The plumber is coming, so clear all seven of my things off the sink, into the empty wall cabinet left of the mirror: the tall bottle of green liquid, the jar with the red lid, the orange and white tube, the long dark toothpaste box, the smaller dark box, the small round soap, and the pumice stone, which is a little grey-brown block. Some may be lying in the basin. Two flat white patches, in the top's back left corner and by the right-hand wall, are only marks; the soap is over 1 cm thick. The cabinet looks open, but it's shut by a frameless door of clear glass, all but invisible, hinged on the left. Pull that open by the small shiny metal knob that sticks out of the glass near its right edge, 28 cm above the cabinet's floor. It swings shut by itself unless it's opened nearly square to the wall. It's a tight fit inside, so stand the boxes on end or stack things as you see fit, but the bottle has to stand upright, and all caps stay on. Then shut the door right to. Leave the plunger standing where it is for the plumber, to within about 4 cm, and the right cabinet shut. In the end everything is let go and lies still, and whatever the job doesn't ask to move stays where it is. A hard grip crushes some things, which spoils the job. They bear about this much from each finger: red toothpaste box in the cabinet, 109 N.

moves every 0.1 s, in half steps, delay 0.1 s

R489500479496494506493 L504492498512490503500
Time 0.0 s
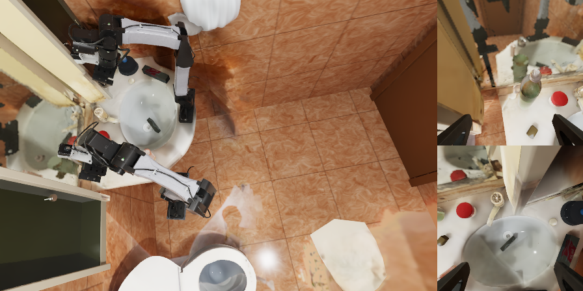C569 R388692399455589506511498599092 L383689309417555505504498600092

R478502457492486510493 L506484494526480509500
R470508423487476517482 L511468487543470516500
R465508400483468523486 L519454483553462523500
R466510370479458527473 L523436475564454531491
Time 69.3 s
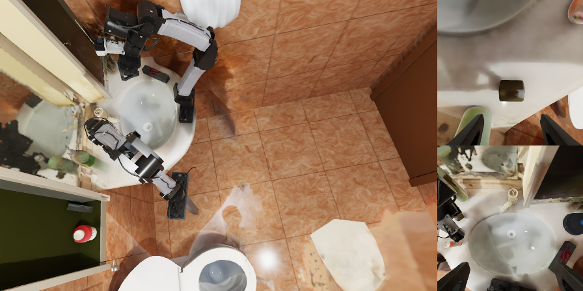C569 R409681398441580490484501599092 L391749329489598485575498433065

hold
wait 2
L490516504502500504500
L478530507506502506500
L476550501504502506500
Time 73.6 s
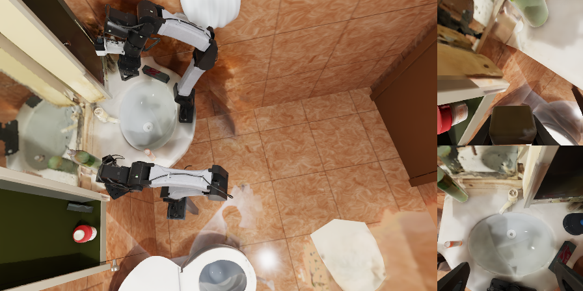C569 R409681398441580490484501599092 L402719289437578494555550567037

L481422445543434560500
L467412442543434568500
L459406438542436574500
L451400436542440580500
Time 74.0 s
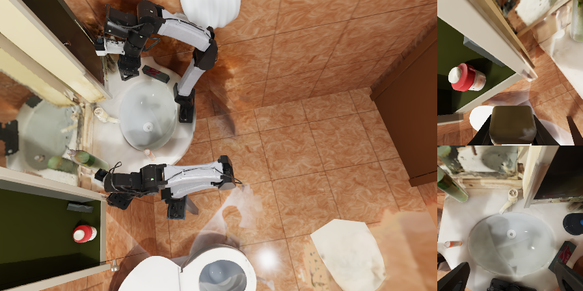C569 R409681398441580490484501599092 L402714280427566482520546587037

L447392433540442586500
L447396431538446586500
L447400431536452584500
L455410436530458577500
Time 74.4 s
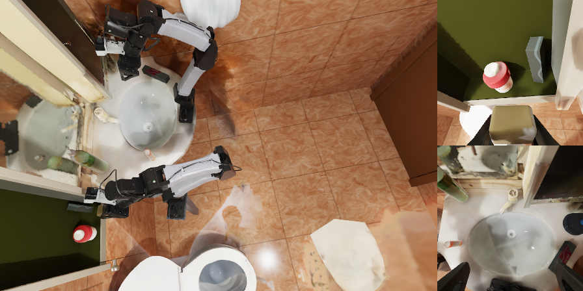C569 R409681398441580490484501599092 L397709268420549466479529593037

L459420442525466569500
L466434458519476553500
L476442465512482543500
L481442481504490536500
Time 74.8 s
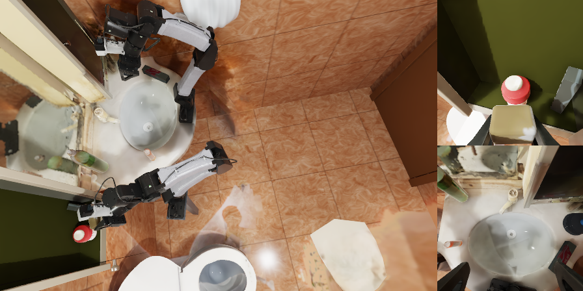C569 R409681398441580490484501599092 L393707259419539456457511590037

L486446491499496530500
L488446497497498526500
L490448498497498524500
L490450498497500524500
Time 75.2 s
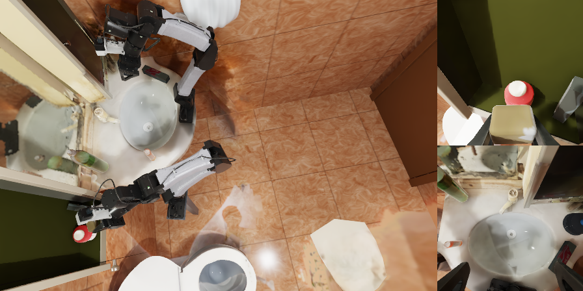C569 R409681398441580490484501599092 L392706257419537454454507588037

L490450498497500522500
L490454500497500520500
L494462500497500516500
L496470502497502512500
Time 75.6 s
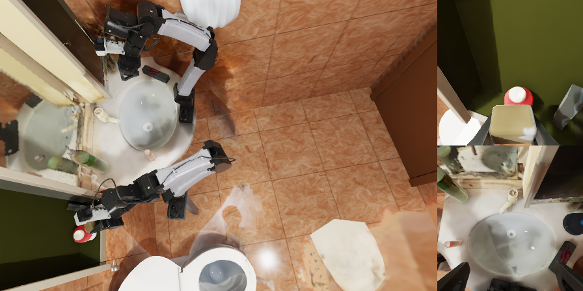C569 R409681398441580490484501599092 L391703257417532454452504588037

L498480502496502508500
L498488502
L500494502
hold
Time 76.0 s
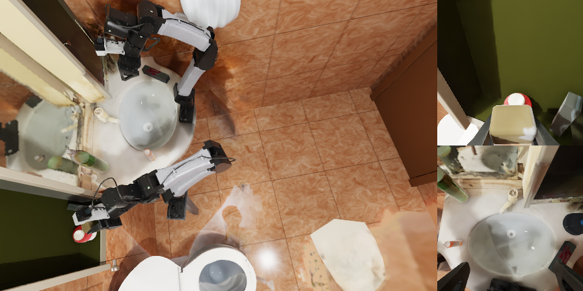C569 R409681398441580490484501599092 L390701257416528454453503588037

hold
hold
hold
hold
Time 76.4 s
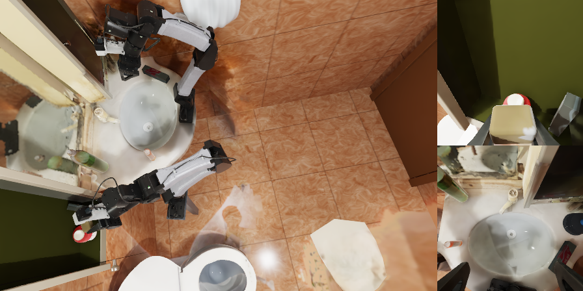C569 R409681398441580490484501599092 L390700257416528454453503588037

L492496496498498500500
L486490493498498502500
L471484485496498506500
L461480480494498508500
L443486475494498508500
L433488471494498508500
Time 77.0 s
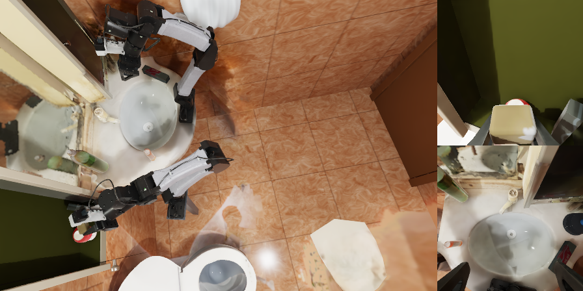C569 R409681398441580490484501599092 L386700255415527454453503588037

L433496471496498508500
L435500473496498508500
L449506478496498508500
L459512486496498508500
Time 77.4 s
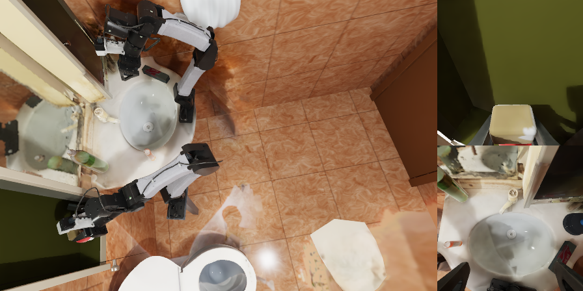C569 R409681398441580490484501599092 L376706250416529455454503589037

L474520491496496506500
L484536497
L494550498502496498500
L498552498502496496500
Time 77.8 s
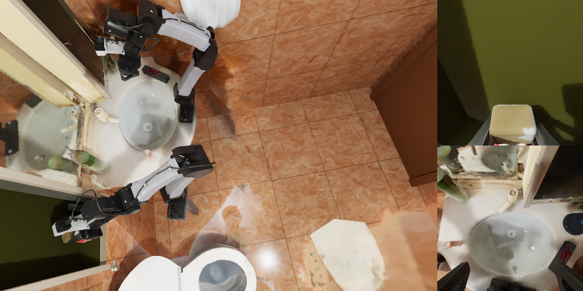C569 R409681398441580490484501599092 L372707250415526455454504589037

L500544498502496496500
L502540498502496496500
L502532498502496496500
L502526498502496496500
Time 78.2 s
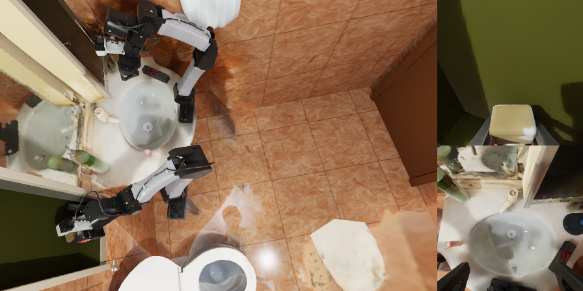C569 R409681398441580490484501599092 L372711250415527455454504589037

L502524498502496496500
L502524498504496496500
L502526498504496494500
L502526498504496494500
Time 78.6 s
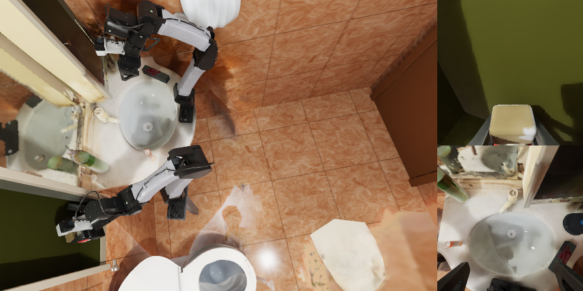C569 R409681398441580490484501599092 L372712249415526455454504589037

L502524500502496494500
L502516500
L502506500
hold
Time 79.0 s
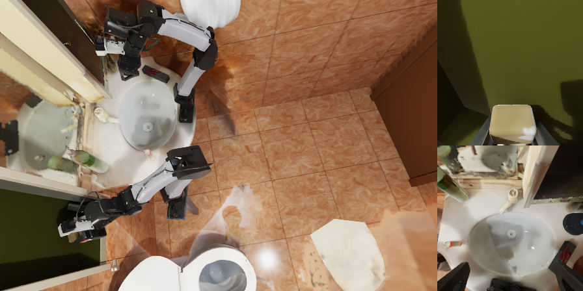C569 R409681398441580490484501599092 L373715249416529454453504588037

hold
hold
hold
L498500502500500500514
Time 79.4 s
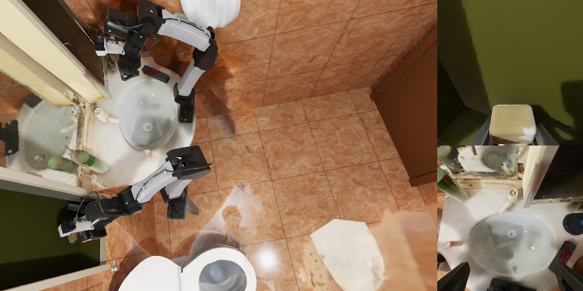C569 R409681398441580490484501599092 L373715249416529453452504588037

L498500502500500502511
L500500502500500500507
L500500500
hold
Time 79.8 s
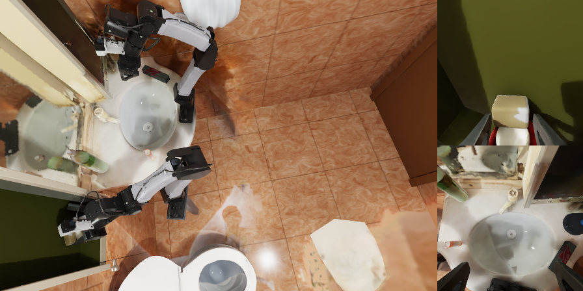C569 R409681398441580490484501599092 L372714249416528454453504588048

hold
L516510507504500494500
L533520514507500488500
L558518531507500484500
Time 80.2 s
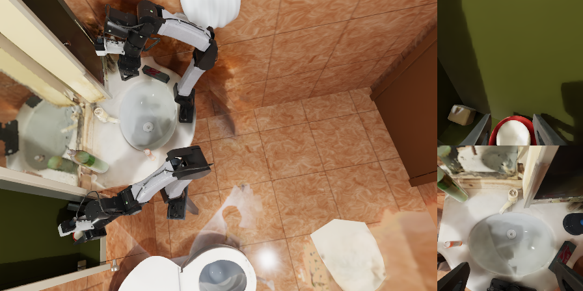C569 R409681398441580490484501599092 L373714250416529453452504588048

L574518544509502482500
L587516562511508477500
L592522572515514473500
L592508584513522479500
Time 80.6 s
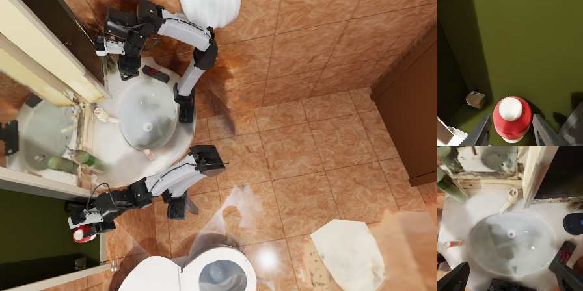C569 R409681398441580490484501599092 L383710256416529455454504589048

L587484594509528488500
L569466607510540498508
L556460613508548502508
L536468628510560506518
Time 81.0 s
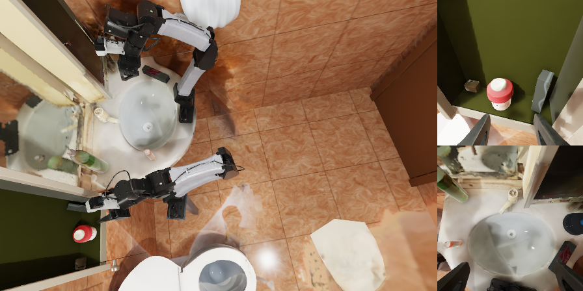C569 R409681398441580490484501599092 L395704269410528466465502594052

L525470643512572509514
L513466650513578513521
L507458646513578517515
L495456634511572521513
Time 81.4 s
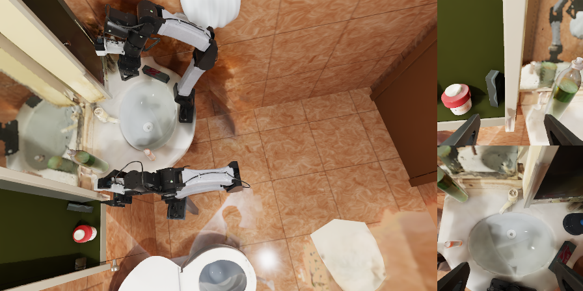C569 R409681398441580490484501599092 L397701289403524500499497600076

L484452619509564528506
L463460600508552532500
L448472591507546530500
L438482579505538530500
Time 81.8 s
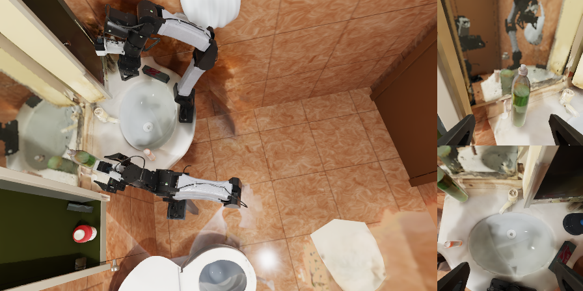C569 R409681398441580490484501599092 L393698307406514531531494595084

L435482571506532534500
L441486557504526536500
L444488547504522536500
L452490532502516534500
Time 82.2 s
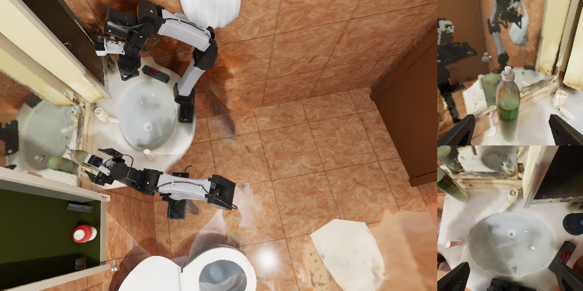C569 R409681398441580490484501599092 L380706317411509544543495590084

L457496522499514530500
L469498512499510526500
L476500505497508522500
L484496501497506518500
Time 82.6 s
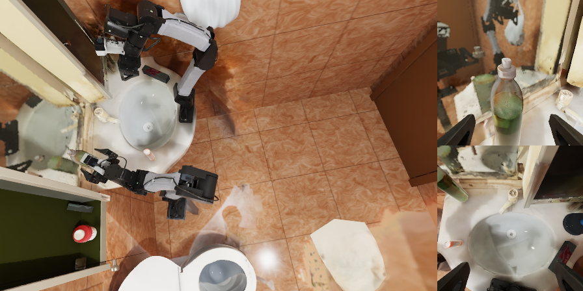C569 R409681398441580490484501599092 L373713319412507547547496588084

L488500499497504512500
L496494500496504510500
L500492500494504508500
L502492500494504506500
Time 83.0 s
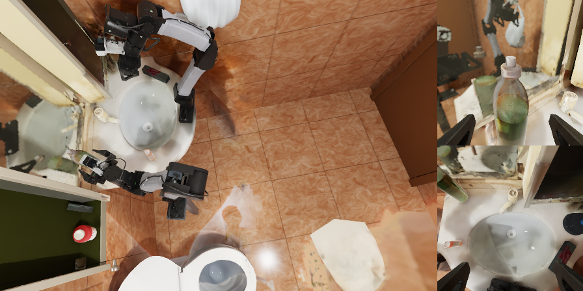C569 R409681398441580490484501599092 L371714319412505547547497588084

L502496500494504504500
L502496500496504504500
L502496500496504504500
L502496502496504504500
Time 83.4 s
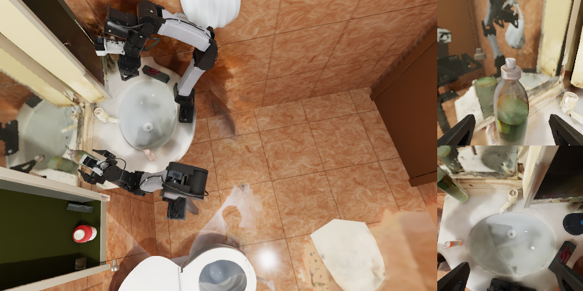C569 R409681398441580490484501599092 L371714319412504547547498588084

L502498502
hold
hold
hold
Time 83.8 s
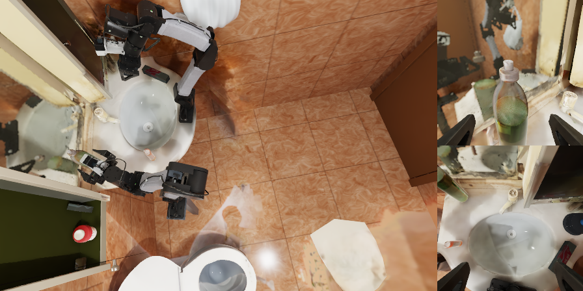C569 R409681398441580490484501599092 L371713319413503548548500587084

hold
hold
R496510508 L514524499511498481500
R493522516 L526544499522496465500
R490548537502508498500 L546556508536498448500
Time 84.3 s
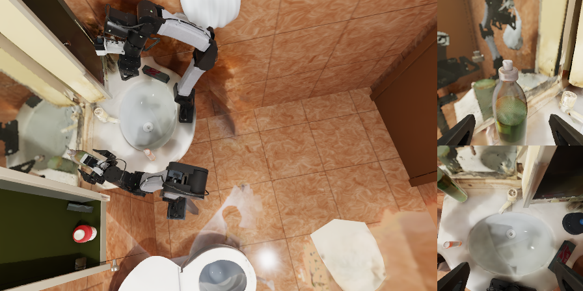C569 R409681399442581491486501599092 L372714319413503549549498587084

R490560545502508498500 L555562515545500438500
R493576562500514500492 L560556535553506427495
R492588574502516500492 L558552547554510419495
R494600584502518500483 L559538561556514413490
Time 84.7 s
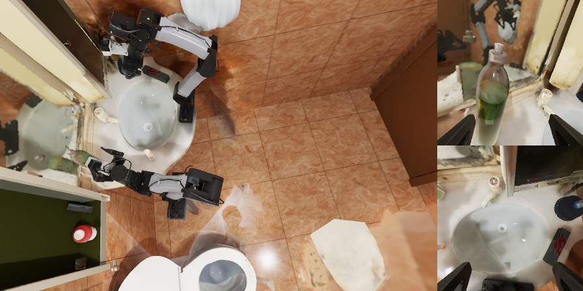C569 R409694410447585501500500600087 L381716323417510554550471582083

R494604586502518502487 L557514569556516413490
R496604590504518506486 L556484571552516423490
R501604594506516510492 L557470567547516430492
R507602594509516514500 L555470559539516440495
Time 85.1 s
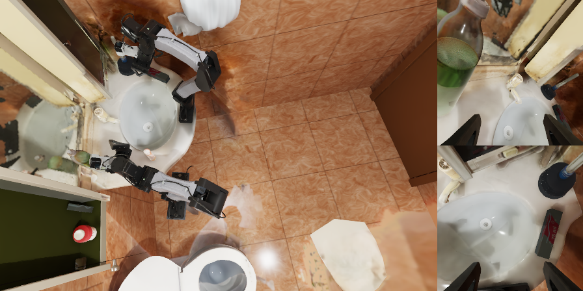C569 R413715426455589510520499598067 L389717334429523567541436565070

R509602596509516516500 L552468550532514448500
R516598587509514516500 L542470538524512461500
R520594581509514516500 L533468528517510473500
R519582563509512514500 L523474517511506483500
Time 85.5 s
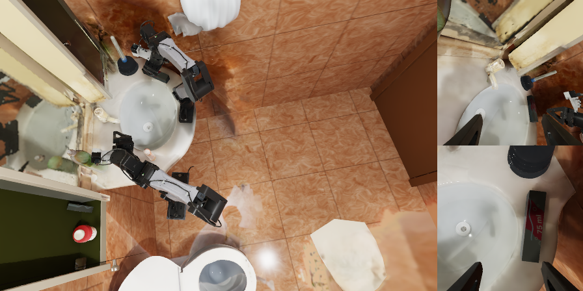C569 R420735441458589518538499592065 L395714341440527575530420552068

R516574547507510512500 L517478511508504490500
R509556528502504510500 L512480507506502492500
R507544516498504508500 L510478506504502494500
R496522506500498510500 L510478506
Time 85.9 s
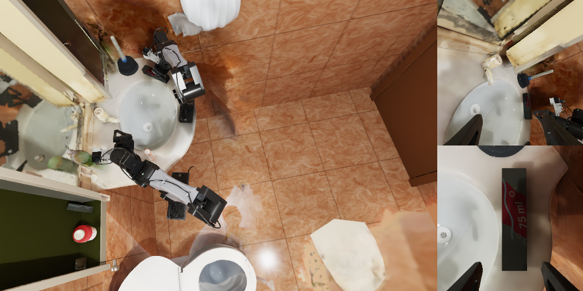C569 R426749448460589523548499588065 L396714342442528576526418550068

R490510500500496510500 L510476506
R488502497500494508500 L508480506
R488500495498494508500 L506490502
R490500492498494506500
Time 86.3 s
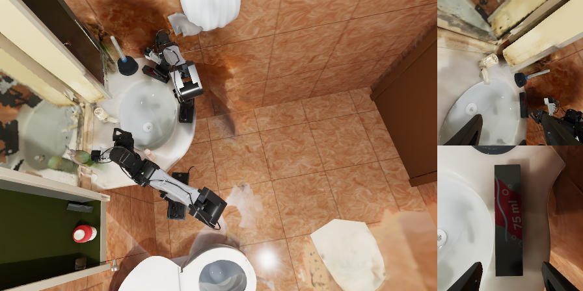C569 R427751449459588524549499587065 L397711343443527577526417548068

R490500492496494506500
R492502492496496506500
R496502494
R498502496 L498496500
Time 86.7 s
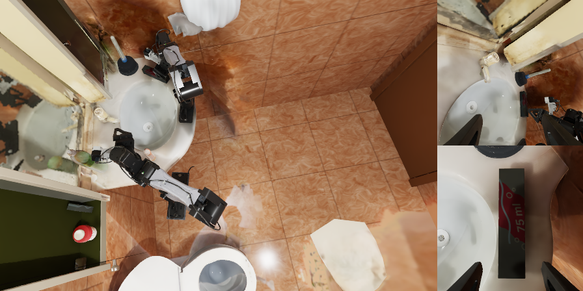C569 R426750449456587523547500588065 L397711343443528577525416549068

hold
hold
hold
hold
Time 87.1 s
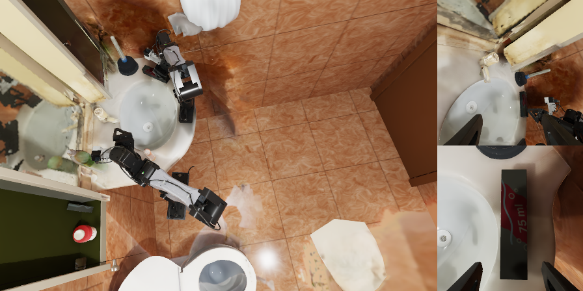C569 R425751448455587522547501589065 L397711343443528577525416549068

R491506516506504502500
R482512535512506503500
R474530533510506504500
R469542530508504502500
R471544523506504500500
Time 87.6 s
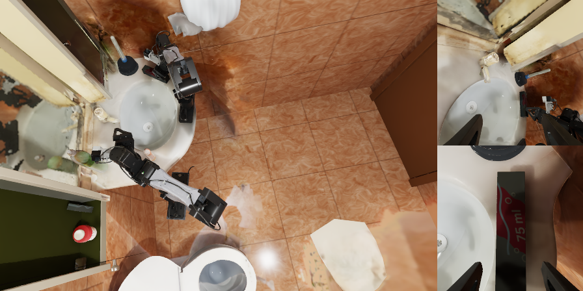C569 R423755450454586523546501589065 L397711343443528577525416549068

R477540523506506498500
R485528521504506498500
R493524514502506496500
R497514512504506496493
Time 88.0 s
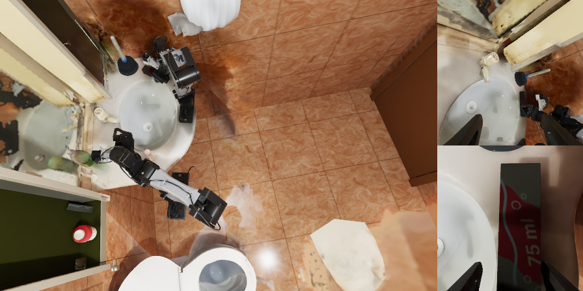C569 R420762450454586520545504589065 L397711343443528577525416549068

R498506510504506496493
R500502510504506496486
R504502510504506494486
R504502508504506494486
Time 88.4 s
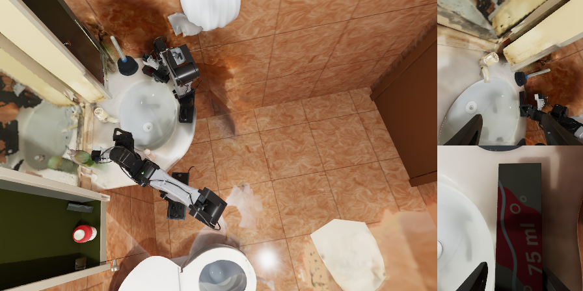C569 R419763451453586520545504589046 L397711343443528577525416549068

R504502506504506494486
R504500504502504496486
R504500502502504498486
R504500502500502498486
